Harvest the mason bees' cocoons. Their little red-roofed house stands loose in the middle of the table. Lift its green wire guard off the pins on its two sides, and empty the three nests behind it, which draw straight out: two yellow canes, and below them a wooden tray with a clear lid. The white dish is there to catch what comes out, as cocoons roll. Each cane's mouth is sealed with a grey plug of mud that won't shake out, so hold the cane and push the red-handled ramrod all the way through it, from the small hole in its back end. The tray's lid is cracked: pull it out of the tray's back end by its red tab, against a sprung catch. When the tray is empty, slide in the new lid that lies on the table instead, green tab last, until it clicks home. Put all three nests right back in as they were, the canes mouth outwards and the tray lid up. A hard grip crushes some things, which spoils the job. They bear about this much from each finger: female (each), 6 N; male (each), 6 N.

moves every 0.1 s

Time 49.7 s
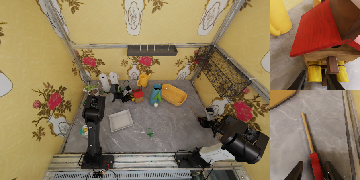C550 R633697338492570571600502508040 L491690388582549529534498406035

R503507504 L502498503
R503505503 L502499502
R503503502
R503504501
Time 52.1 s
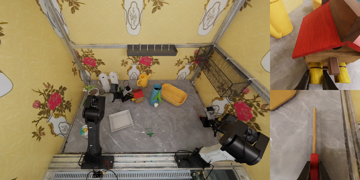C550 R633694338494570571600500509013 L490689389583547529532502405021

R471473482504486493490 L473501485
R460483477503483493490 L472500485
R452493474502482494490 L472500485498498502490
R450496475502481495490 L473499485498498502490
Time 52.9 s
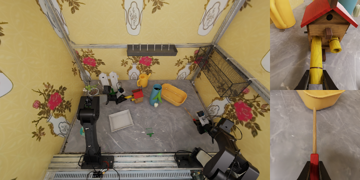C550 R612685328484568572592484536013 L478690385584546529532501405021

R452501485499480498490 L475498486498499502490
R453502486498480499490 L482497488499498503490
R453503488497480499490 L491493492
R460504490497483499490 L497488496503500502490
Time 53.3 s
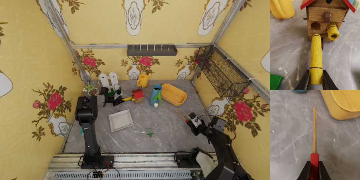C550 R595684325469569565579481558013 L472694381583548527533496406021

R461505493496483499490 L494481496506495504490
R462506496495483499490 L490476495508490507490
R469505498496486499490 L490474496509490507490
R470504502496486500490 L488468499511486508490
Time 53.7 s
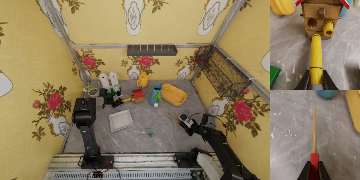C550 R582687323456572554566484574013 L470692377579552532538499408021

R469501508498485500490 L487470498512484510490
R474498510499487500490 L489475496510485508490
R475494515502487500490 L486471491509487507490
R475492517504488500490 L485469484508489506490
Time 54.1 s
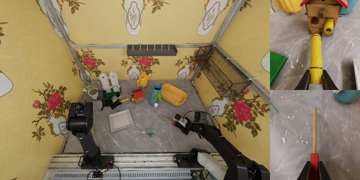C550 R573689324448574542553490584013 L466689372570557543549505413021

R473493518503487500490 L484471476507490505490
R469494518503485500490 L488472470504497502490
R468494520504485501490 L491477466501503499490
R469494519505485501490 L493483466499506497490
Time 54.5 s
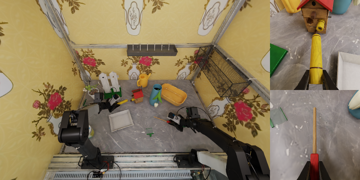C550 R562690327441574531537491592013 L463683364567559545551507414021

R466493519505484502490 L500489459497512494490
R462492519506482503490 L507490456496516492490
R465492517506484503490 L509489461497516492490
R462492515507483504490 L512489461498517492490
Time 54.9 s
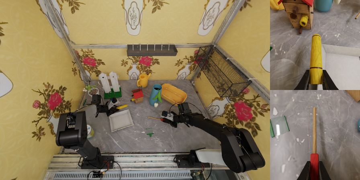C550 R552690332437574522522490597013 L464684352575558531540498408021

R459492513507482505490 L514488462499518491490
R461491512507482505490 L513488467500516491490
R460491510508481505490 L517491466501517491490
R461490508508482505490 L519496466501517491490
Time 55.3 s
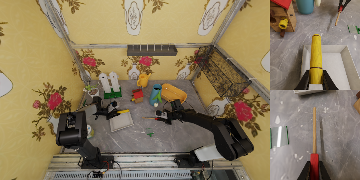C550 R541690334432572514506487599013 L467684343582555518525494403021

R462491506507482504490 L521499466501516492490
R473492504505487504490 L517498474501512493490
R485493503504492504490 L516501478501509494490
R494494501503496503490 L513505481501506495490
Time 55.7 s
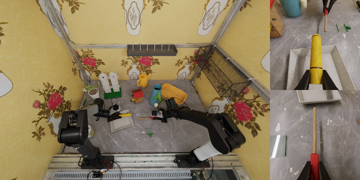C550 R533690336430571509495483598013 L471685337585552509513495401021

R495494500502497503490 L513508482501505496490
R495495500502497503490 L511506486502504496490
R496495500501497503490 L510503491503503497490
R496495500501497502490 L508502493503502497490
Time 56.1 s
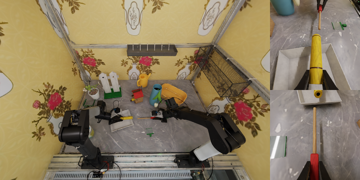C550 R533689336429570509494482598013 L474689333586552505509495401021

R497496500 L508502493502502497490
R498498500 L508503492502502497490
L508503492501502496490
L507501493501502496490
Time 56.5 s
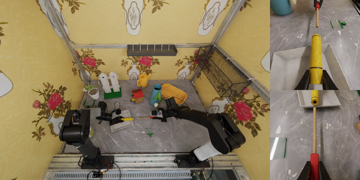C550 R532688336428569508493481598013 L475691332586551504507496400021

L505499495501501497490
L504496496501500497490
L504495495501500497490
L504495495500500497490
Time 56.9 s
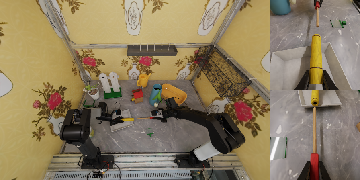C550 R532688336428569508493482598013 L475692332586551504507497400021

L504495495500500497490
L503494496501500497490
L502493498
L501493500
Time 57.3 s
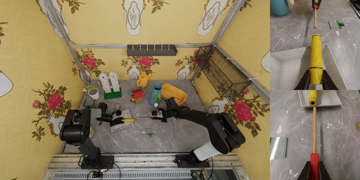C550 R532688336428569507493482598013 L476691331587550504506496400021

L500495501
L500498501
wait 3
R496500500
R493500500
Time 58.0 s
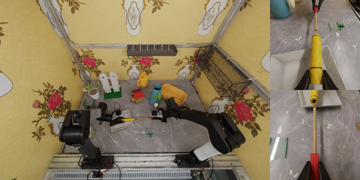C550 R532689335428569507492482598013 L476690331587549504506497400021

R492500500
R493499502501502499490
R493499504501503499490
R493499505502503498490
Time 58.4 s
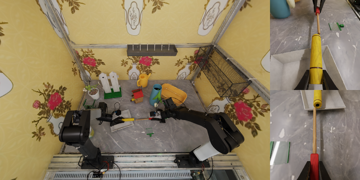C550 R529689334428570505490483598013 L476690331587549504506497400021

R494499506502503499490
R495499507502503499490
R498500507501503499490
R499500507501503499490
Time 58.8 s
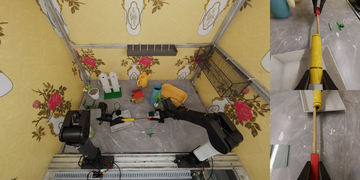C550 R527688334429570505490483598013 L476690331587549504506497400021

R501499506502503499490
R501500505502503499490
R501500505502503499490
R501500505
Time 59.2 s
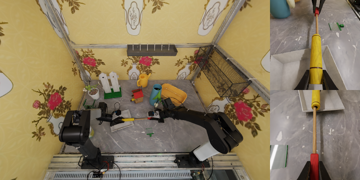C550 R527689335429570507492482598013 L476690331587549504506497400021

R501500504
R501500502
hold
hold
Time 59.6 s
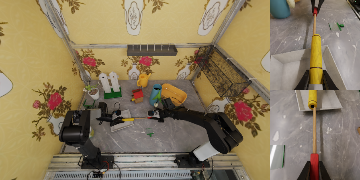C550 R527688336430570509493481598013 L476690331587549504506497400021

R501500498
R501500498
R501500497
R501500498
hold
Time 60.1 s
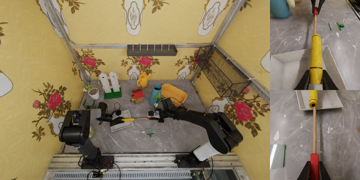C550 R527689335430571509493482598013 L476690331587549504506497400021

R500498500
R500498500
R500498500
hold
hold
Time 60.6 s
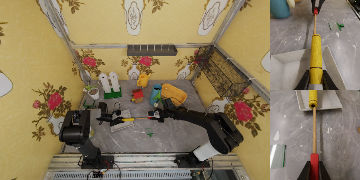C550 R527689335430571509493481598013 L476690331587549504506497400021

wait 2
R498500498499499500490
R496500496499498500490
R494500494500497500490
R493500493500496500490
R492499496499499500490
R491498499499501499490
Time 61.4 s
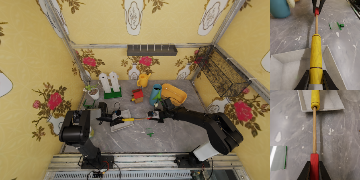C550 R526689334430571508492481598013 L476690331587549504507497400021

R492497499
R493497500
R493496500 L501497500
R493496501 L501497500
